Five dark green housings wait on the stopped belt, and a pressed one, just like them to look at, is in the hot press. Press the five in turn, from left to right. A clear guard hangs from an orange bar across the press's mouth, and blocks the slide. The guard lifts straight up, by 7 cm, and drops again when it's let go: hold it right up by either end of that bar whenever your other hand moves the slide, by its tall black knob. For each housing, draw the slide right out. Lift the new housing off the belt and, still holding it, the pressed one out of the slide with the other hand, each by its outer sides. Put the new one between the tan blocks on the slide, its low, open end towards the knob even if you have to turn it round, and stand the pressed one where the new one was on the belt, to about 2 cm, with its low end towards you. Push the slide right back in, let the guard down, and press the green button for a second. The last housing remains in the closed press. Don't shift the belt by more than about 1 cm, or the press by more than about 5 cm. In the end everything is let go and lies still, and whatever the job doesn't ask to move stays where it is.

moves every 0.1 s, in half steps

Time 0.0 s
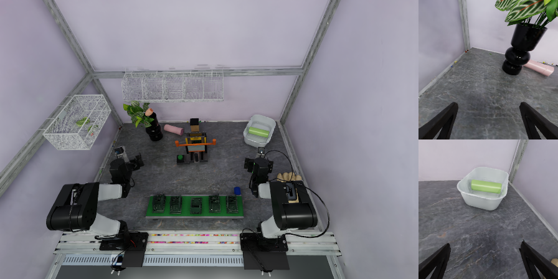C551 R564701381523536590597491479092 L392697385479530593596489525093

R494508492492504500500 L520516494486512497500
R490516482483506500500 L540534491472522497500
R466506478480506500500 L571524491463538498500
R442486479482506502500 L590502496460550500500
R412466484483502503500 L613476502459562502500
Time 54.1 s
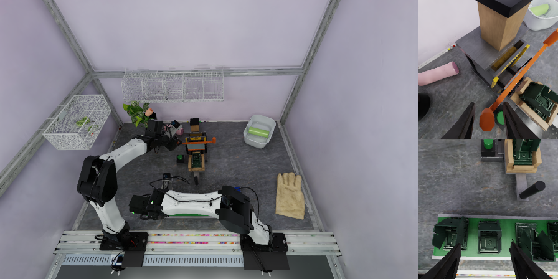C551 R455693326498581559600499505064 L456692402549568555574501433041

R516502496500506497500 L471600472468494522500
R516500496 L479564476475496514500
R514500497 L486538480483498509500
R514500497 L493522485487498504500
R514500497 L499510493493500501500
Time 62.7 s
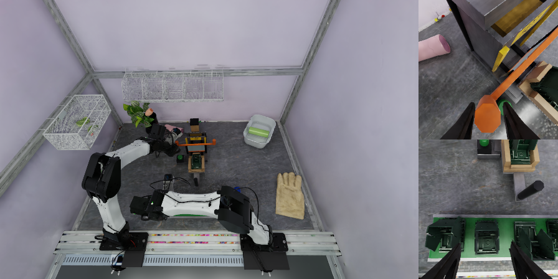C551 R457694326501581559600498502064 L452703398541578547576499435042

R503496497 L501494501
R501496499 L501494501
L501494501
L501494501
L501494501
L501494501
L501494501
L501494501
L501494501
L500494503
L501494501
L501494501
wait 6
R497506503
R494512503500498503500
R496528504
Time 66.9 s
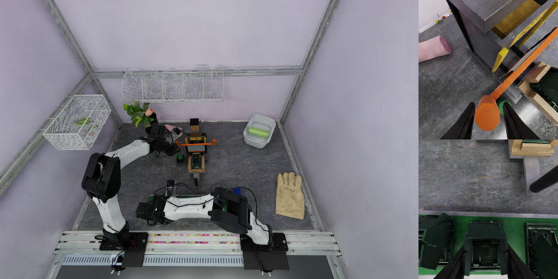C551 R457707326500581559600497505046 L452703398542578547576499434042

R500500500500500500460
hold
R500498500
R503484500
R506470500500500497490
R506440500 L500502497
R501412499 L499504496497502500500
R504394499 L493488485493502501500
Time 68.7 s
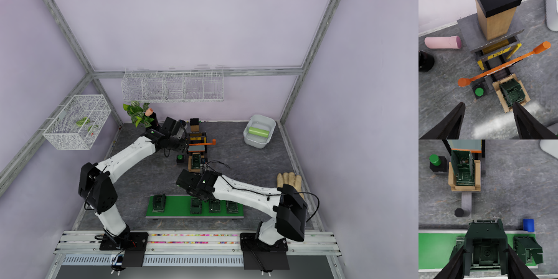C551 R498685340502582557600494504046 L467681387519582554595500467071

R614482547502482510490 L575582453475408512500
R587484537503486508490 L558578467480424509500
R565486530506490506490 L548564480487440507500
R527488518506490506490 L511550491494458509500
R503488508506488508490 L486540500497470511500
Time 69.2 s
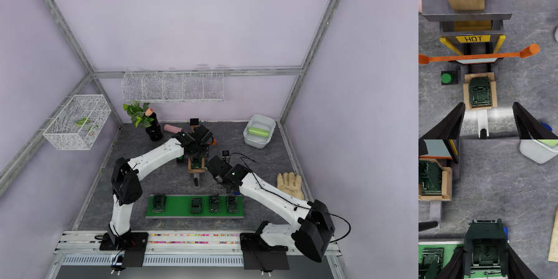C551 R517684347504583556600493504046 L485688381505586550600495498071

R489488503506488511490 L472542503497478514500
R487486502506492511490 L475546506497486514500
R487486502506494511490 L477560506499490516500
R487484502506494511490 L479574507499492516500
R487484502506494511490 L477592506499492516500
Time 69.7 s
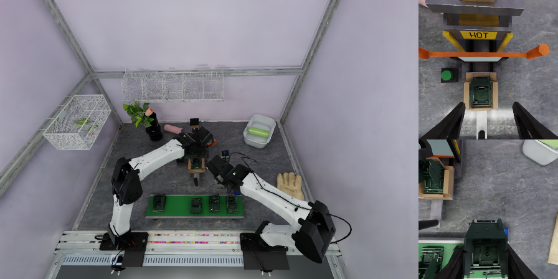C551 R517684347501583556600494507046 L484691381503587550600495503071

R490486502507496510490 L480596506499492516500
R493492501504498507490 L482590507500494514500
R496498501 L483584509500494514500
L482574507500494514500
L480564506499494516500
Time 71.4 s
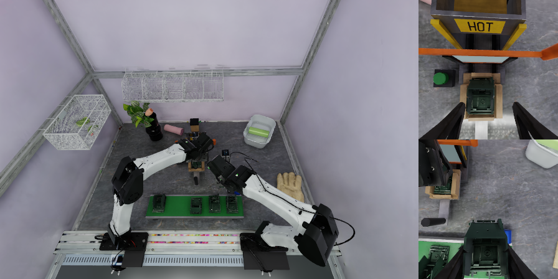C551 R516682347497581558600498508046 L484698383501585553600496505071

L470518479483498520500
L470496479483498520500
L477478489489498514500
L489462500494498509500
L489476506496498507500
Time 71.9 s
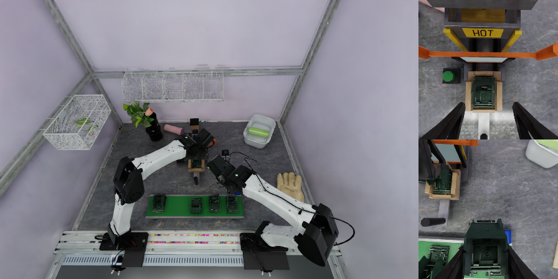C551 R516682347497581558600498508046 L484692383499586551600498505071

L486494509496498507500
L483516506493498510500
L480524506492498511500
L483522506493498510500
L483518503494498509500
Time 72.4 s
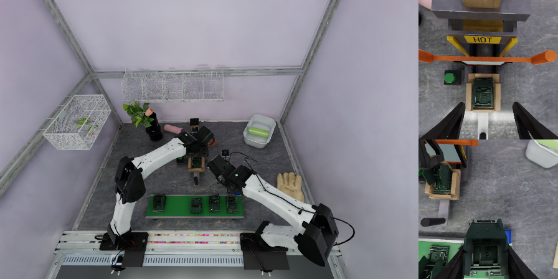C551 R516682347497581558600498508046 L483691384499586551600498506071

L484516502494498509500
L484516502494498509500
L484514502494498509500
L487514502496500507500
L492510500497500506500
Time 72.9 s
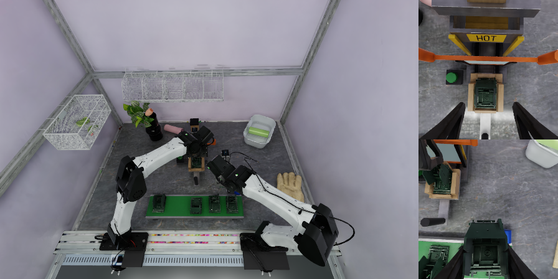C551 R516682347497581558600498508046 L482692384496587549600500507071

L496504499
hold
hold
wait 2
L499506504
L500512506504500499500
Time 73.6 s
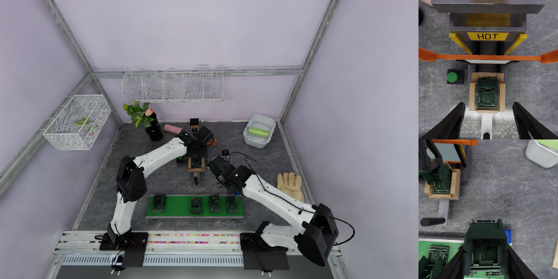C551 R516683347497581558600498508046 L482693384496588548600502506071

L499528507
L494544506
L494548506
L497544509
L502536510507500496500
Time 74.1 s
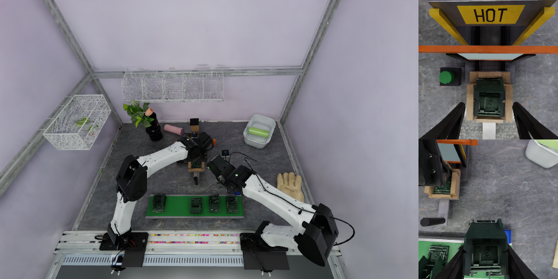C551 R516683347497581558600498508046 L480703383494588547600503506071

L500532508506500497500
L501520507
L501512507
L500508506
L497508503
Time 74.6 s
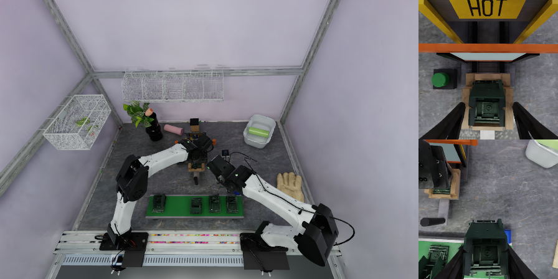C551 R516683347497581558600498508046 L481705384496587549600502505071

L496510501
L494510500
L494510500
L494506500
L497500503
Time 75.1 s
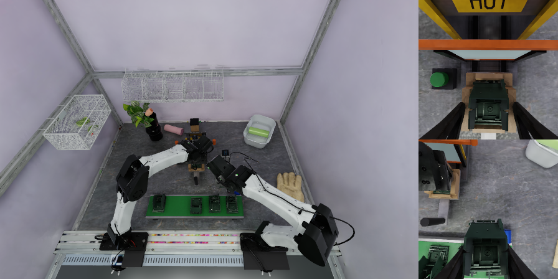C551 R516683347497581558600498508046 L481706384495587548600502505071

L499498504
hold
hold
hold
hold
hold
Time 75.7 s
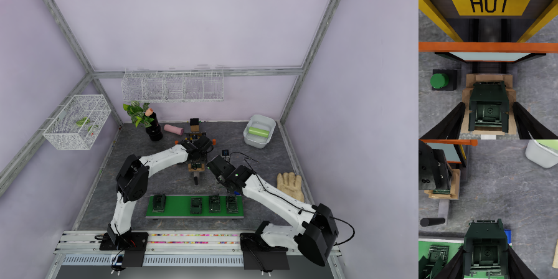C551 R516683347497581558600498508046 L481706384495587549600502506071

L499498499500500500460
L499498499500500500460
L500498500500500500460
L500498500500500500460
L500498500500500500460
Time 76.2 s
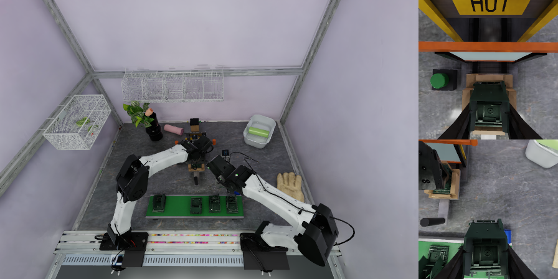C551 R516683347497581558600498508046 L481706384495587549600502506046

L500498500500500500460
L499498499
hold
L497486497
L496474496499500501490
L496448496
L496424496
L487406493
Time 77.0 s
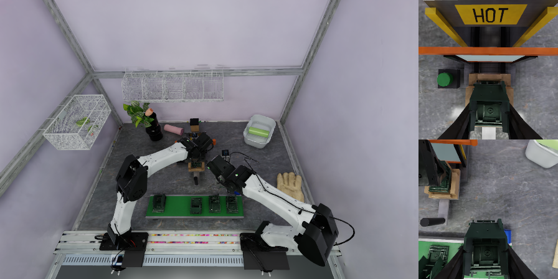C551 R516683347497581558600498508046 L481702384495587548600503506046

L479402490503500497490
L457414461
L443422435506500494490
L424444389
L417466362504500499490
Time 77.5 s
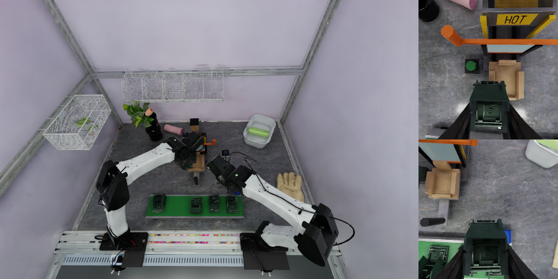C551 R516683347497581558600498508046 L468691372493588548600505506046

R499500501 L424478347504498499490
R497498503 L438480341504498499490
R483498517503500503490 L453482345504496496490
R466498531 L463486349503496497490
R441500557506500506490 L485490367503496494490
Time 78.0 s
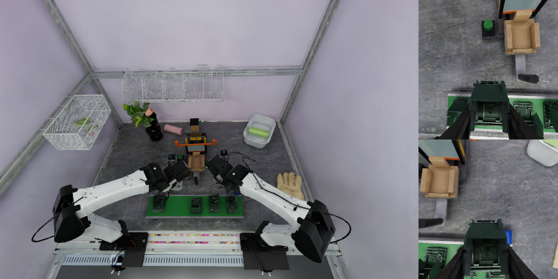C551 R514685348499583556600495508046 L458689339496587549600505500046

R419494580507500507490 L499494384503496494490
R401492601509500508490 L506504422503496494490
R391494611507500510490 L508512449503496491490
R388498614507500510490 L503526477503492494490
R389500613506500508490 L501530490504494493490
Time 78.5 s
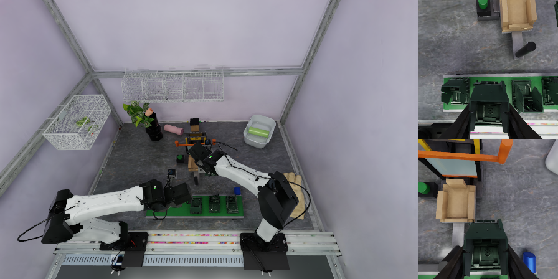C551 R496689367500583556600495507046 L459692326498587549600503498046

R398500601504498507490 L506534497504494493490
R406498593504498507490 L504536499504496493490
R426496570504498507490 L504530499503498494490
R443494553503498506490 L503528497503498497490
R468498527 L504514499
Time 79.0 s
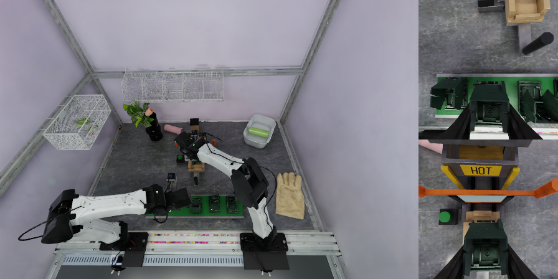C551 R481691384498581558600498506046 L458699325498587550600503499046

R482502513 L503508497
R490510504 L503502497
R490514504
R490524504
R492532503
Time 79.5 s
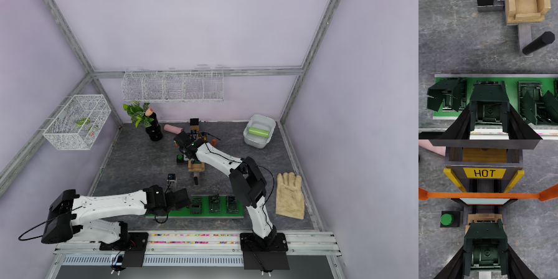C551 R480693384498581558600498506046 L458700325498587550600502500046

R493536501
R492536503
R490530504
R489526506
R489520506
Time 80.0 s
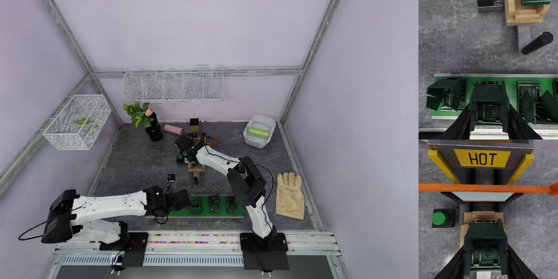C551 R480698384499582558600497506046 L459700325498586551600502500046

R490516504
R490512504
R492510503
R492508503
R492508503
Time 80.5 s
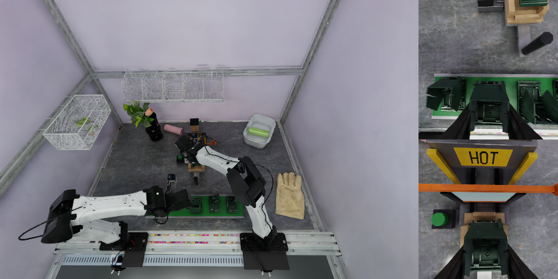C551 R480698384498581558600498506046 L459700325498586551600502500046

R493510501
R493508501
R494506500
R496504499
hold
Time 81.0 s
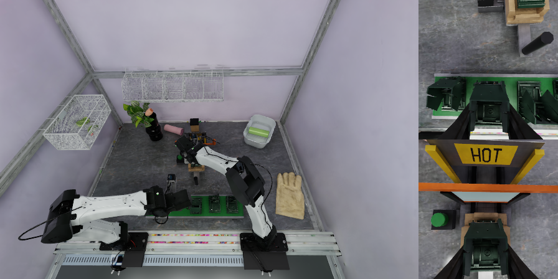C551 R479700385497581558600498507046 L458700325498586551600502500046

hold
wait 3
R501500501 L500502500
R501500501503502500490 L500502500499498501490
R503504503 L501506501
R504506504504504499490 L503510500499496501490
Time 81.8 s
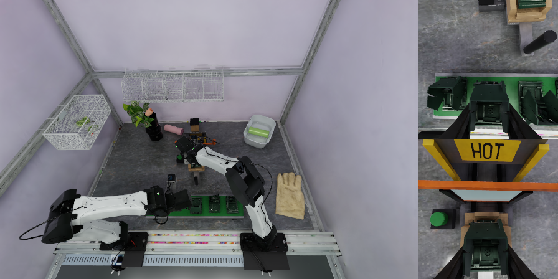C551 R479701384497581558600499507046 L458700325497586550600503500046

R503504506504504499490 L504514501
R501504507506504500490 L504518501
R503508506 L507522501
R504512504 L507524501
R503510506 L509526503
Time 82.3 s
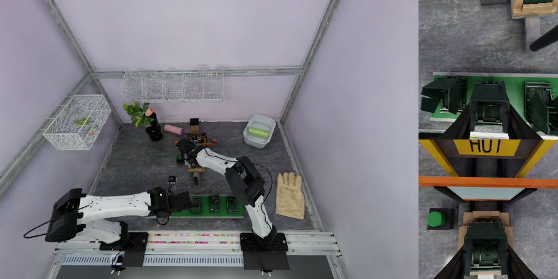C551 R480703384497581558600499507046 L457705325495587550600505501046

R500510506 L509524503
R500510506 L511522503
R503508506 L511518503
R501506504 L511514503
R501504504 L509510503501498496490
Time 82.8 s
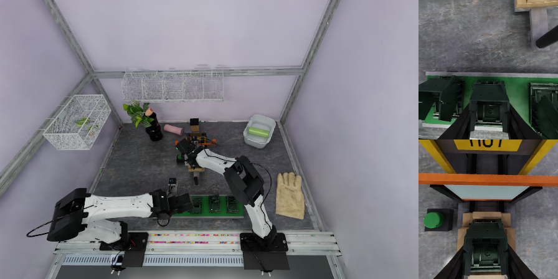C551 R479704385496581559600499507046 L457709325495587550600505501046

R503504503 L509506503
R503504503 L509504503
R503504503 L507502501
R504504501 L507502501
R504504501 L504500501
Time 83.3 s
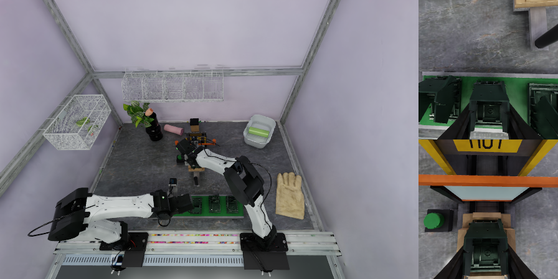C551 R479704385496580559600499507046 L458709325495587550600504502046

R504504501
R504504501
R503504500
R503504500
R503504500
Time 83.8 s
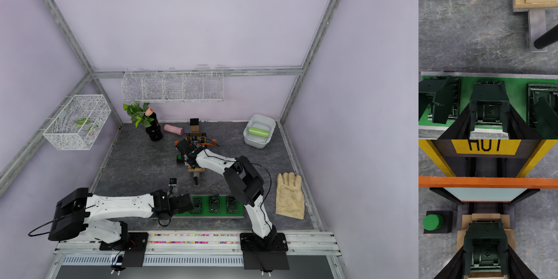C551 R479704385497580560600499506046 L458709325496586550600503502046

R503504500
R501504499
R501504499
R501504499
hold
R501504499
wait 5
R501502499497500500515 L500500500500500500520
R501502499497500500515 L500502500500500500520
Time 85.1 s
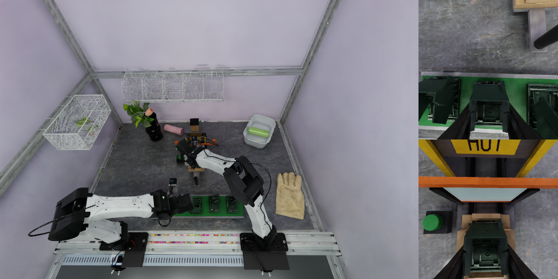C551 R480705385498580560600498505052 L458709325496586550600503502055

R501502499497500500514 L500500500499500501518
R499488501 L500502500
R497470500501498501500 L497490500
R499460499 L496478499
R497436500 L494452497499500504500
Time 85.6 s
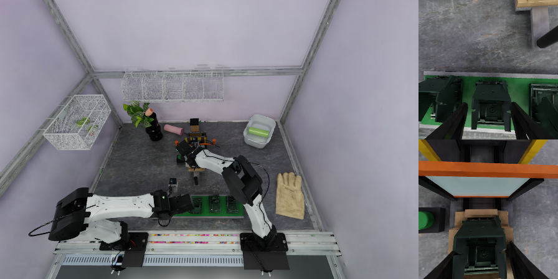C551 R481707384501582557600495505059 L457709325494587550600506502064

R494414503 L497424497
R487392507504494507500 L501370504503500503500
R486384506506490508500 L500332508506500503500
R492386511509464514500 L526322531516498498500
R500392514509440517500 L544336546525496497500
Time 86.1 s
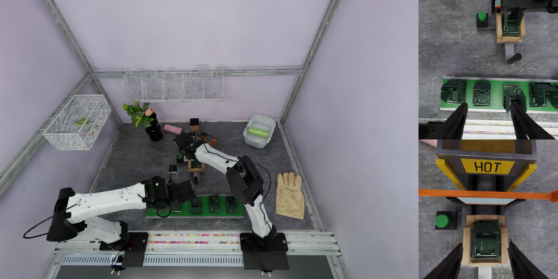C551 R479696386498582557600497508059 L463685328498585553600500503064

R533406518509414517491 L559406557530496501500
R551420525511398517491 L571466564530494504500
R571436528514392514494 L576526563530494501500
R577442530517390514500 L593548566531496491500
R571442542524406510500 L585578556525500488500
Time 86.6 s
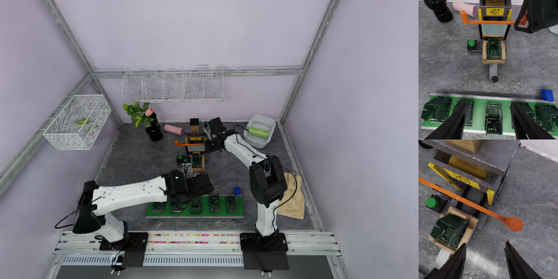C551 R502689395468583546585504552050 L479680339496573568600500506064

R564440549528422508500 L570606546520502491500
R523452545528442505500 L541608541511502497500
R489472543526458505500 L523594545507502499500
R459510527518470504500 L513562555506502494500
R452526526513478504500 L508546561506502494500
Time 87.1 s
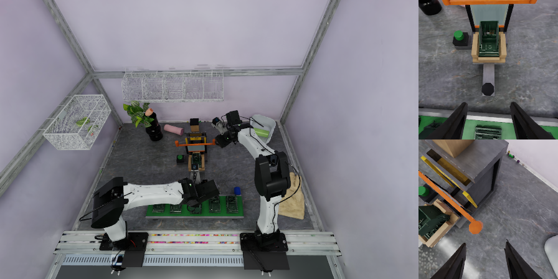C551 R511687403457579544572500569050 L482700345494570571600503506064

R452526523511482506500 L503534551504502496476
R451526519510484507500 L502530538501502501476
R459514513510486507492 L503520523500502500487
R465504507509488506492 L506512511
R470494505507488507500 L506508506
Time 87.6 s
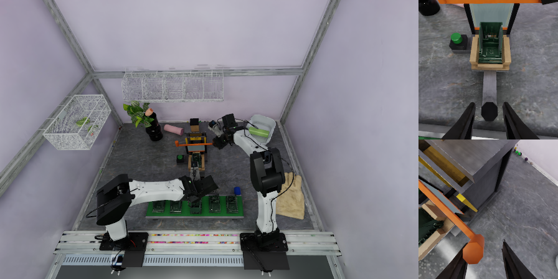C551 R507695406456579543570500572043 L481705352493569572600502507041

R475488503507490507500 L504506504
R476486502507490507500 L503508503
R476484502510490507500 L501508504
R477482503510490507500 L501506504
R476484502507490507500 L501506501
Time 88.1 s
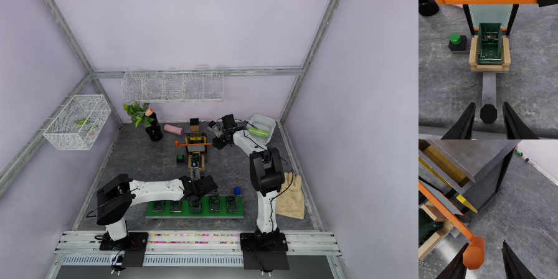C551 R506696406455578543569500572043 L482705353494569572600502507041

R479484502506490506460 L503504500
R486486500506492503460 L503504497
R496486507507498501480
R499488510507500501483
R499488510507500501483
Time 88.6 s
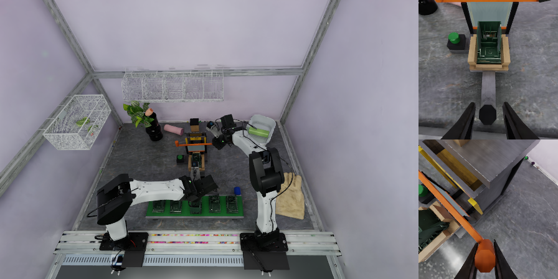C551 R504696405453578541566501575018 L482706353494569572600502506041

R499488510507500501483
R500488508504500501490
R501490504
R503476497500500500490
R506462491496500499490
R506430491
R504404490
R503390497500502503490
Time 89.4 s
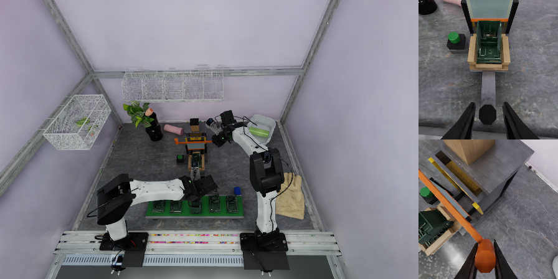C551 R504691405454579540566500575018 L482706353494570572600502506041

R500384506504502504490
R499404507507502507490
R497426511509502506490
R497452511509502506490
R497460511509502506490
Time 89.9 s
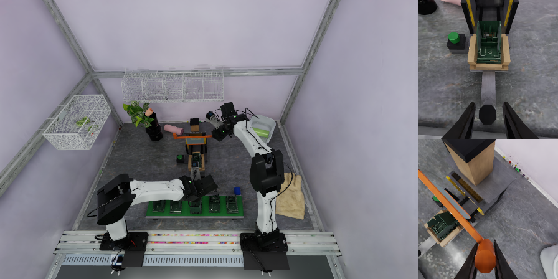C551 R504679405454579540566500575018 L482706353494570572600502506041

R497464511509502506490
R497464511509502506490
R497464511509502506490
R497464511509502506490
R497468511509502506490
R497472511509502506490
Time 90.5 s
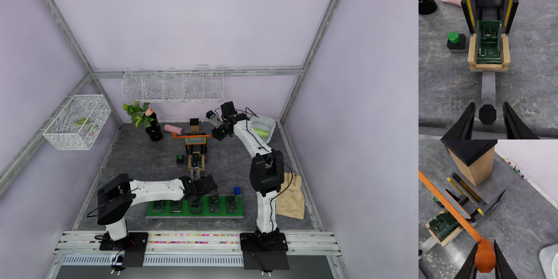C551 R504678405454579540566500575018 L482706353494570572600502506041

R497474511509502506490
R496476510509502506490
R496476510509502506490 L500500500499500501460
R496476510509502506490 L500500500499500501460
R496476510507500504490 L500500500500500500482
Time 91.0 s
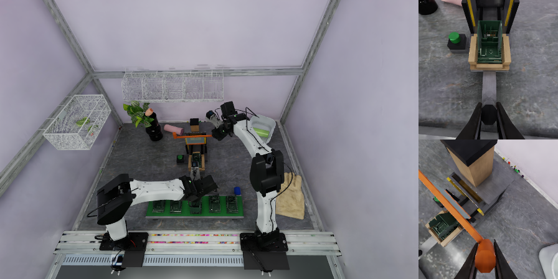C551 R504678405454579540566500575018 L482706353494570572600502506020

R494476509506500506490 L501498501500500500481
R494476509506500506490 L501498501500500500481
R494478509507500504490 L506498503500502500490
R493478507507500504490 L511498506500504497490
R494478509506500506490 L516498532500506497490
R494478509506500506490 L519498558499510496490
R494478509507500504490 L515498599500510497490
R493478507507500504490 L513500624499510499490
R494480509506500506490 L508500634497508500490
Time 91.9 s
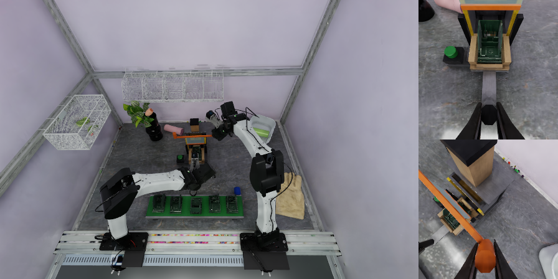C551 R504678405454579540566500575018 L481706367494570571600501507020

R494480509506500506490 L506502634499508501490
R494480509507500504490 L501502613499506501490
R493480507507500504490 L499502595501504501490
R494480509507500504490 L498504568
R496480507507500504490 L498504551
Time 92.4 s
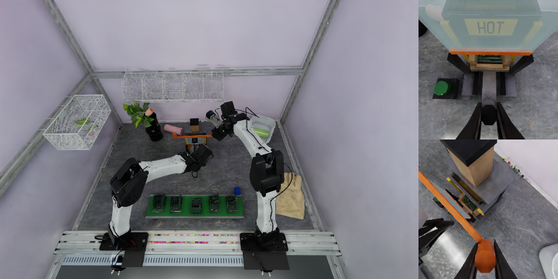C551 R504678405454579540566500575018 L481706387494570571600501507020

R496480507507500504490 L499504535
R496482507507500504490 L497504528
R496482507507500504490 L499504521
R496482507507500504490 L499504521
R493480510507500504490 L499504521
R493480513509500506490 L499504521
R492494520513500507490 L497504517501502501531
R490508527518500507490 L499504513501502501531
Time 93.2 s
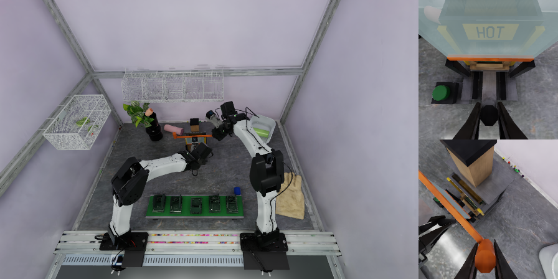C551 R504678405454579540566500575018 L480706388494571570600502507036

R489544523517500508490 L492498503499500504525
R492578520517500508490 L490486490499500504500
R494610511510498504490 L493454473
R499642501500498497490 L495422459501500501500
R503648500491498492490 L518388464510504490500
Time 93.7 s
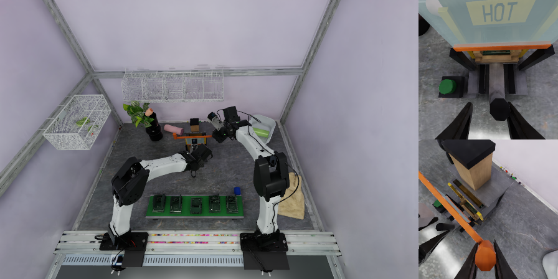C551 R504680405449572547567499574018 L478707384490574566599509506049

R504644496487498487490 L541360476521508479500
R504628496487500487490 L527378507531520471500
R504624496487500487490 L500408528535528473500
R504622496487500487525 L452454543534538480460
R504620496486498486525 L424476557534542486460
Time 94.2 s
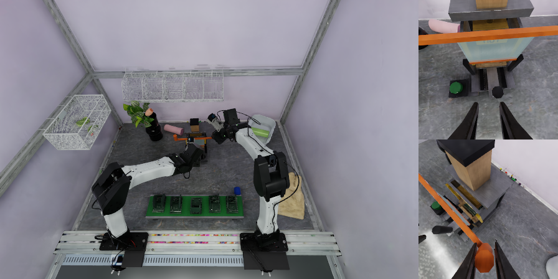C551 R502678408445565552567497574031 L473699383504568573600501493021

R508624491484498485520 L410486560534536488470
R529674453459500468500 L416482560537532491491
R538700436446502464500 L457480547535524490500
R540700433443502464500 L488484538532518490500
R542676435446504467500 L516490530528514488500
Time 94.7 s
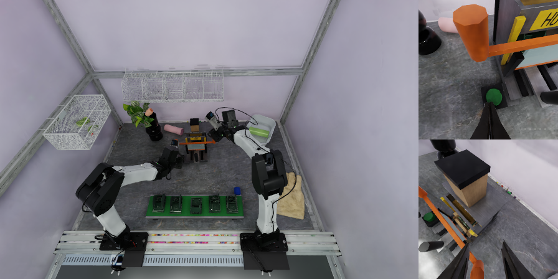C551 R500684412445563555566493575041 L454709389511563576599502484000

R536628440456504474500 L521508524521510490500
R529576447467502482500 L517524514513508493500
R519540457477502489500 L511526508508506494500
R514524466482500493500 L507518501506506497500
R510518470484500496500 L504520496
